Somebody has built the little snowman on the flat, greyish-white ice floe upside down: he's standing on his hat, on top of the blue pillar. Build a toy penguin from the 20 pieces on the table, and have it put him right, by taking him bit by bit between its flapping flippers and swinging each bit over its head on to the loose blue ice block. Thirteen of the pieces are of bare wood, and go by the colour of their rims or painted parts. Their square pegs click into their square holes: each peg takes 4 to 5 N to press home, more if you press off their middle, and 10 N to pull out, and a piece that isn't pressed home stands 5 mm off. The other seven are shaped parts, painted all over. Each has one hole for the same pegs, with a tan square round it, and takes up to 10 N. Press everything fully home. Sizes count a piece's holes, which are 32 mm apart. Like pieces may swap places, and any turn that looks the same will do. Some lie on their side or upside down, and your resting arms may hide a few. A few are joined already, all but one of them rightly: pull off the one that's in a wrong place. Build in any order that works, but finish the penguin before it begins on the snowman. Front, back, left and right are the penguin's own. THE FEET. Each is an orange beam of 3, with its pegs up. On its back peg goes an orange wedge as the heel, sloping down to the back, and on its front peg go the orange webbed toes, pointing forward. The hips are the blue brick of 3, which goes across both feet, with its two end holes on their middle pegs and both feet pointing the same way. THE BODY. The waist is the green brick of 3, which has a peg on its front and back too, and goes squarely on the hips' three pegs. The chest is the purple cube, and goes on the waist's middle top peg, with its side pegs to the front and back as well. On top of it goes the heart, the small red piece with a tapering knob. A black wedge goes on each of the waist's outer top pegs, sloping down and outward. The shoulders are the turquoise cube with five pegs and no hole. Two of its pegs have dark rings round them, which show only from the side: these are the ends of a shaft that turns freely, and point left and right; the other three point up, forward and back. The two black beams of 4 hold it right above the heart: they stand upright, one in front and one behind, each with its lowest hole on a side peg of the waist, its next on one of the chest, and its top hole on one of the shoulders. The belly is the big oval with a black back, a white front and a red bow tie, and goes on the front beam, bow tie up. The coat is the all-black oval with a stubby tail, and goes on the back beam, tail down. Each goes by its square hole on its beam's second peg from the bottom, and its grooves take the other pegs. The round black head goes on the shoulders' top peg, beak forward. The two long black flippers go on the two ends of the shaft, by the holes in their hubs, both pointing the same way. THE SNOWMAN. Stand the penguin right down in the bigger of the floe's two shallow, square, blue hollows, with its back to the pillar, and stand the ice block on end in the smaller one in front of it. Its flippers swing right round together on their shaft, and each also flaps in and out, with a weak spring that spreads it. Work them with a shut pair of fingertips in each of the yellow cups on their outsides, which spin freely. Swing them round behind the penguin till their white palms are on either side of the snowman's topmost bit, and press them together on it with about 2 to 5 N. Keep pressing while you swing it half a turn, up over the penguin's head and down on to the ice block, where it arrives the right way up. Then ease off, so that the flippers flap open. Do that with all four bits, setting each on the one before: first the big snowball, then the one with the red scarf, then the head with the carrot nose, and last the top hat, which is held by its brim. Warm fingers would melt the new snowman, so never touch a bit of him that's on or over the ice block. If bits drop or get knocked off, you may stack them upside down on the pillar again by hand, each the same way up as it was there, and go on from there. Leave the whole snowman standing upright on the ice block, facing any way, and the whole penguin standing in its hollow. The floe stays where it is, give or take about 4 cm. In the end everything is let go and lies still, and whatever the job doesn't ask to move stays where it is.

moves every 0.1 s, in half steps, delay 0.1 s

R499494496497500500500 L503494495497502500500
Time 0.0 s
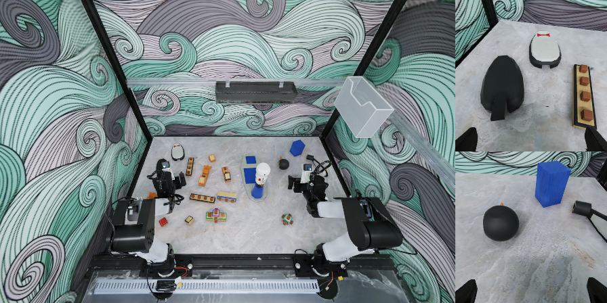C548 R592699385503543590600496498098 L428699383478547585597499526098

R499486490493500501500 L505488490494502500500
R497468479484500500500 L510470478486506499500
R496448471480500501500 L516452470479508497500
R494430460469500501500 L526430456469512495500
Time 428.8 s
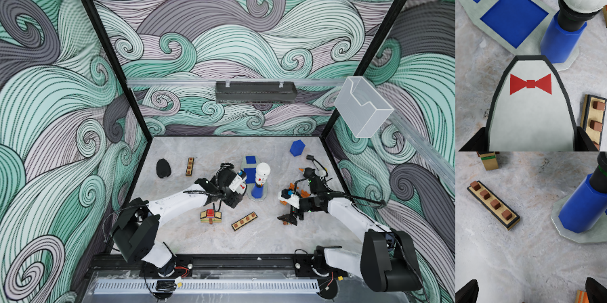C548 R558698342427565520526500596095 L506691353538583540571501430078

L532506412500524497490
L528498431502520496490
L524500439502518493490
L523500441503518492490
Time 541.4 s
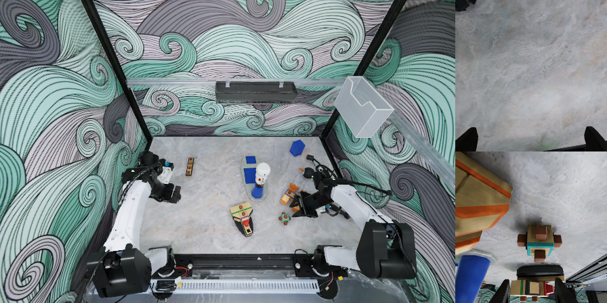C548 R571698337451587501501502400039 L437676343505597524599499484098

R496498483493500501500
R496498483493500501500
R496498483493498501500
R496498483493498501500
R496498483
R497498484
R497498484
R491504484494498502500
R486510483494498502500
R480522483494498502500
R480526486494498502500
R484524490
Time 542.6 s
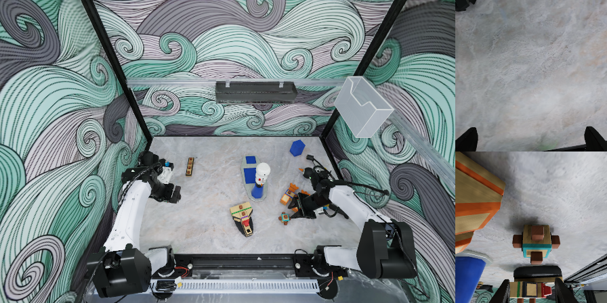C548 R569700335451587500503501400039 L437676343505597524599499484098

R485520495
R488518495
R489518494
R491514492
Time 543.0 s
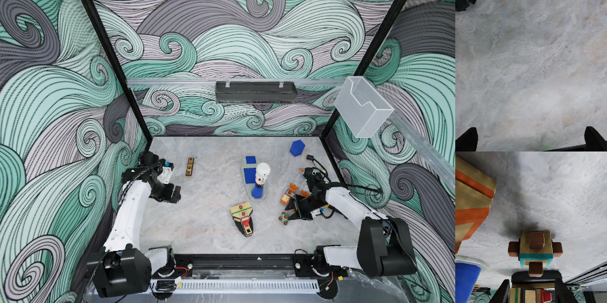C548 R567703335450587499503501400039 L437676343505597524599499484098

R491514492
R491514492
R491516492
R493510492
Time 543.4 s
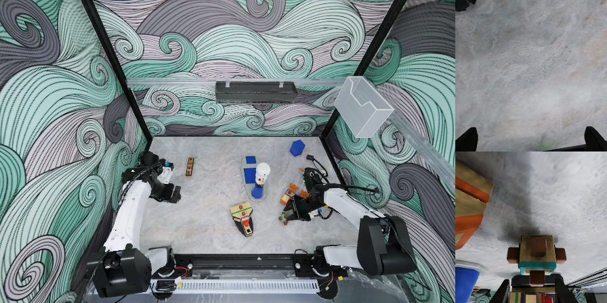C548 R566706335450587499503501400039 L437676343505597524599499484098

R495506491
R498502491
R498502489
R500502487
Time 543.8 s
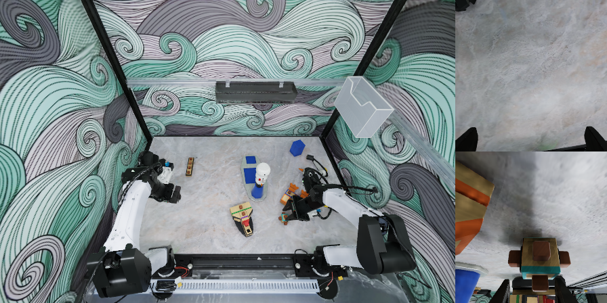C548 R565706336450587500503501400039 L437676343505597524599499484098

R500502487
R500502487
R498502486
R500502487
R500502487
R498500489
R498500489
R498502489
R500502484
R499504480493500498500
R499504480493500498500
R500502482493500498500
R502502487496500498500
R503500492
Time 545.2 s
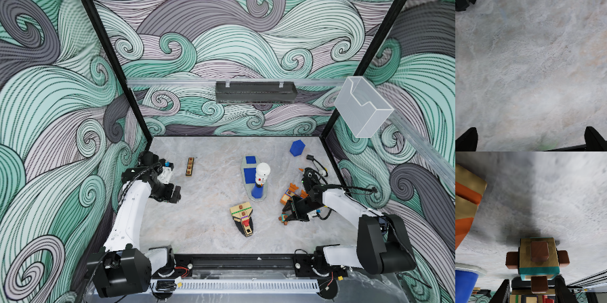C548 R565706335450586499502500400039 L437676343505597524599499484098

R503500492
R503500492
R503500492
R503500492
R503500492
R502500493
R502500496
hold
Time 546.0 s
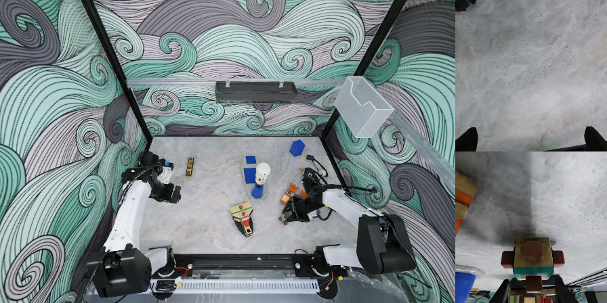C548 R565707334450586498502499400039 L437676343505597524599499484098

hold
hold
R501500502503500500462
R501500502503500500462
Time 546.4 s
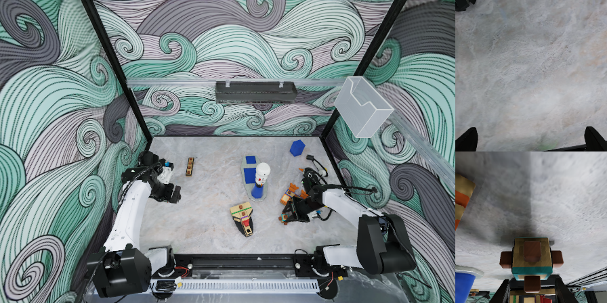C548 R565706334450586497502498400027 L437676343505597524599499484098

R501500502503500500485
R501500502502500499489
R501500502502500499489
R501502502502500499489
R501490502
R501478502
R501462502503498497490
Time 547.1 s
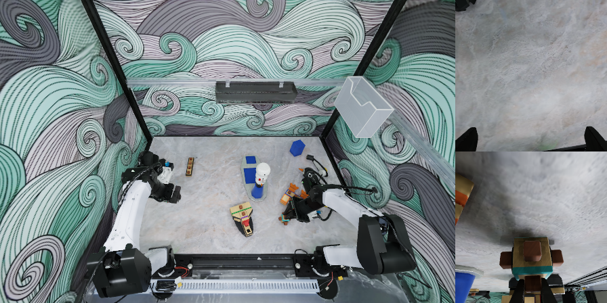C548 R565706334450586497502498400013 L437676343505597524599499484098

R500446506506496498490
R494446502509490492490
R490456495508484488490
R483472486510476481490
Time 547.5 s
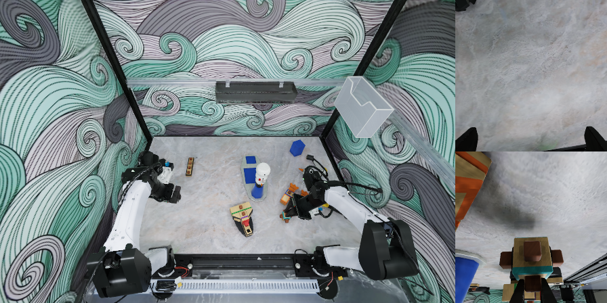C548 R565701335451587498503499400013 L437676343505597524599499484098

R483480486512470474490
R481482487516466470490
R482482492519464470490
R485482495523466469490
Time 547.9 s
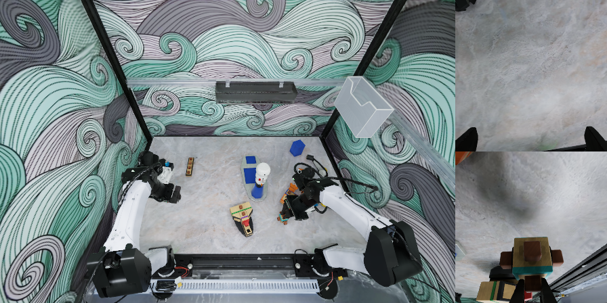C548 R560697331462592493524502403013 L437676343505597524599499484098

R485482495523466469490
R485482497526466469490
R484480500528466471490
R483482502530468471490
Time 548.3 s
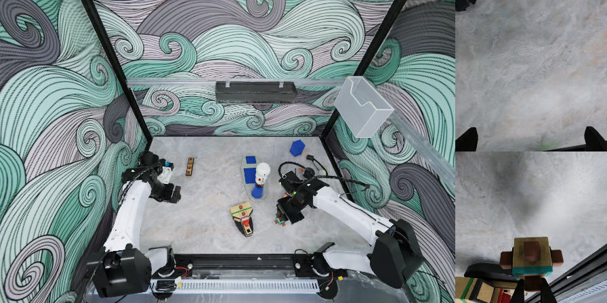C548 R555696327477597495546506411013 L437676343505597524599499484098

R484482503530468471490
R483482504532468473490
R482480507533468474490
R481482506533468474490
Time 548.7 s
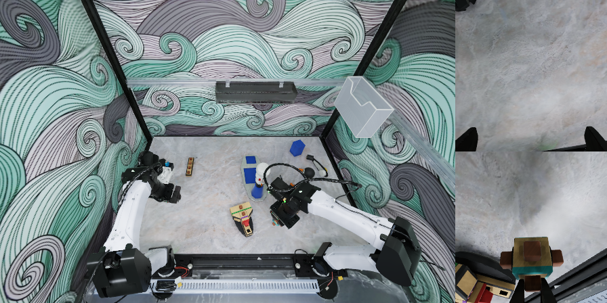C548 R551694324490599504565509424013 L437676343505597524599499484098

R481482506534468476490
R480482507537468476490
R478480508539466477490
R475478511540466479490
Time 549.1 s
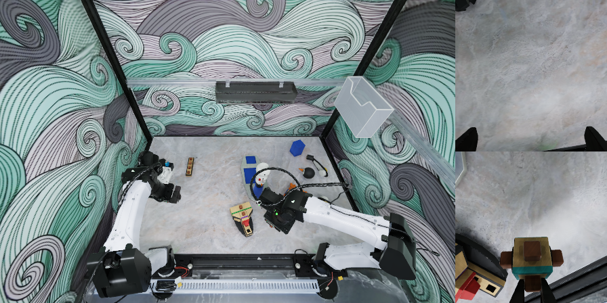C548 R547693321500599516580510441013 L437676343505597524599499484098

R474476512541466480490
R474476512542466482490
R472474511544464483490
R469474511544464486490
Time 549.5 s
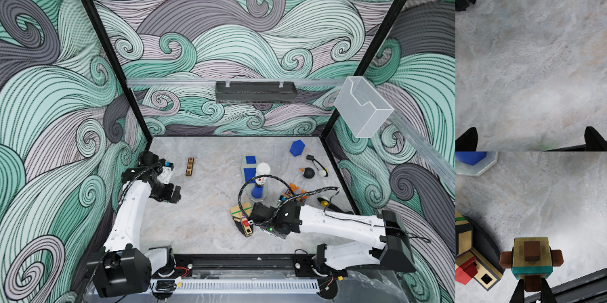C548 R543692318504595531591509460013 L437676343505597524599499484098

R467472510545464488490
R462472511546464489490
R459470511547464491490
R458470510549464495490
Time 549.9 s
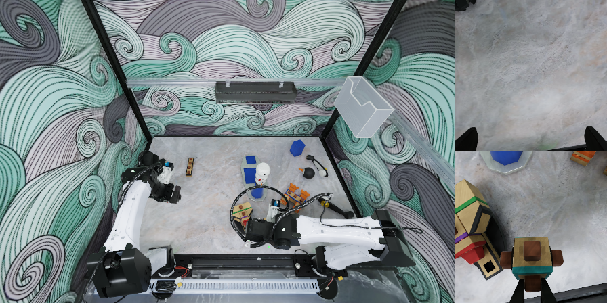C548 R539690316503588547598506481013 L437676343505597524599499484098

R458470510550464497490
R458472507548464498490
R461476507550464497490
R458474507550464499490
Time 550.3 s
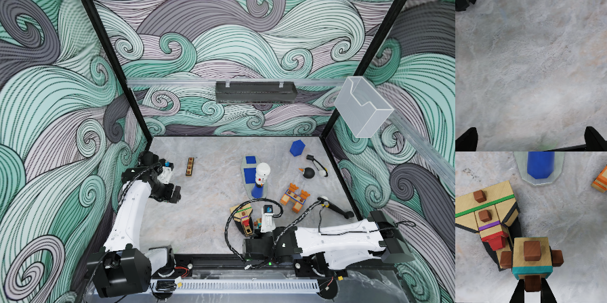C548 R534688314494578563600505503013 L437676343505597524599499484098

R456472504551464501490
R454472502551466504490
R453470501551466506490
R463482506541476507490
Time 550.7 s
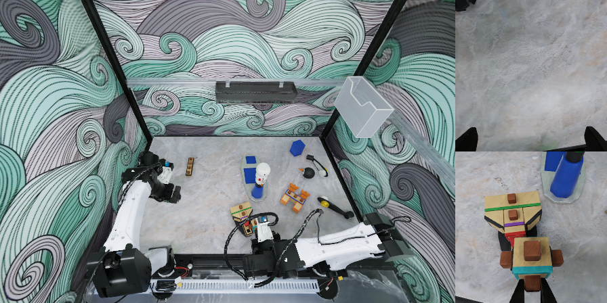C548 R530687312484567573598501521013 L437676343505597524599499484098

R470488508532484509490
R475492508523492512490
R481492506518494511490
R484494506513496509490
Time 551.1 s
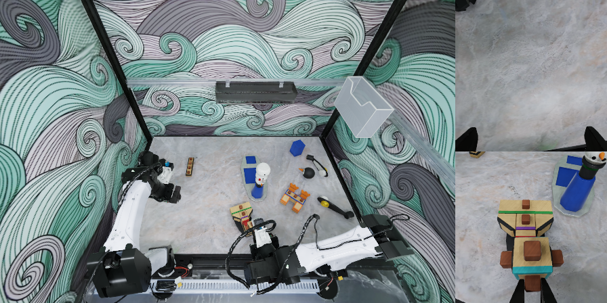C548 R527689312475557579595496532013 L437676343505597524599499484098

R487498506512498508490
R488502505512500508490
R490502506511500506490
R491498505511500506490
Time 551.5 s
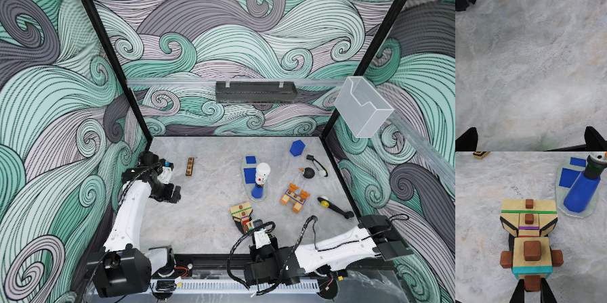C548 R526690312474555579594497534013 L437676343505597524599499484098

R491492505509500508490
R492488507509502508490
R492488507511502506490
R494488505511502506490
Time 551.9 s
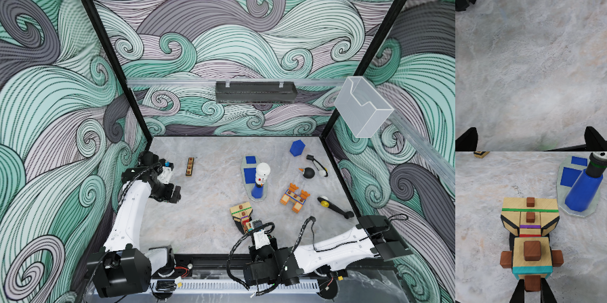C548 R526691312473555579594497534013 L437676343505597524599499484098

R494488505511502506490
R494488505509500508490
R495488507509502508490
R495488507509502508490
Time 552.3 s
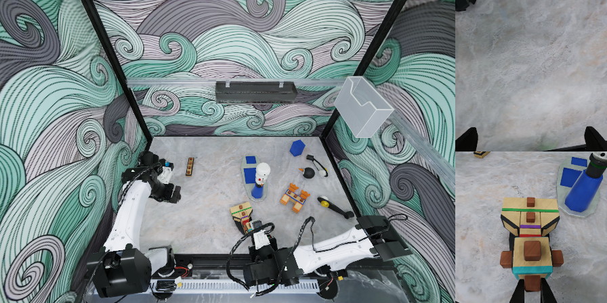C548 R526691312473555579594496534013 L437676343505597524599499484098

R495486507509502508490
R494486505508502506490
R494486505508502506490
R494486505508502506490
R491482508512502511490
R488476510516502513490
R489478509515502511490
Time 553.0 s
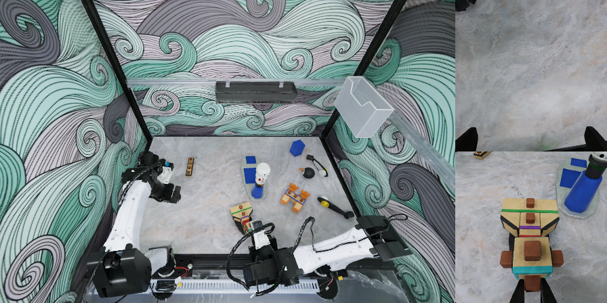C548 R526691312473554580594497534013 L437676343505597524599499484098

R492484507512502508490
R497494503505500503490
R500500500500500500490
hold
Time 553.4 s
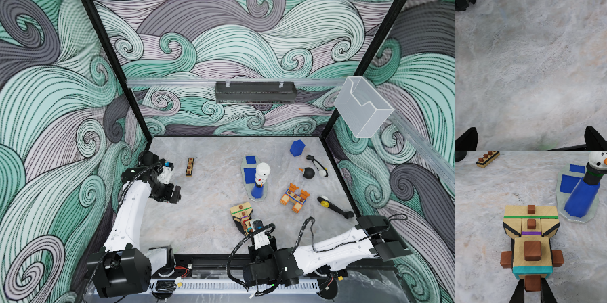C548 R525690313472551582594498533013 L437676343505597524599499484098

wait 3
R500506500
R500512500500500503490
R500518500500502503490
R500522500500502506490
R497522500500502506490
R497522500499504508490
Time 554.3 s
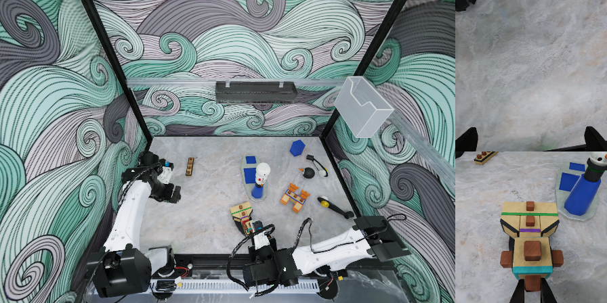C548 R526692313473551582594497533013 L437676343505597524599499484098

R496518498499502508490
R497518500498502507490
R499516498500502506490
R496516498500502506490
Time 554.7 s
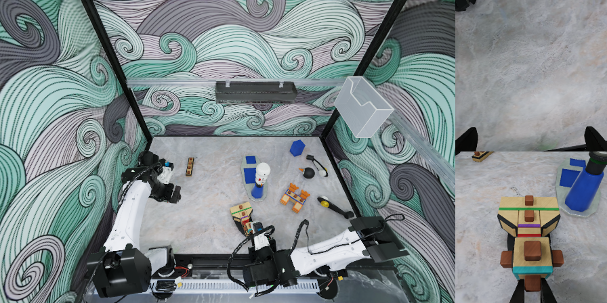C548 R526695313473551582595498532013 L437676343505597524599499484098

R499518498
R499518498
R499512498
R496506498
